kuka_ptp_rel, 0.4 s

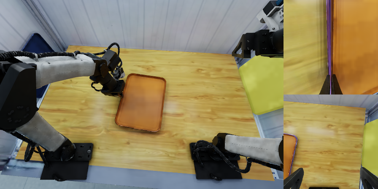R joints -13 78 97 -83 -7 -12, 279 -355 299, 45 1 -89, 1 -100 -1, 94. L joints -29 103 62 -44 19 -20, 256 102 32, -9 -34 -94, -17 -92 35, 4. Camera -33 0 615, 45 0 -89, 0 -100 0

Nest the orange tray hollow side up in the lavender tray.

L: PTP_REL {A1 -0.06, A2 -0.21, A3 0.54, A4 -0.76, A5 0.00, A6 -0.05}
L: GRIP(0.0)
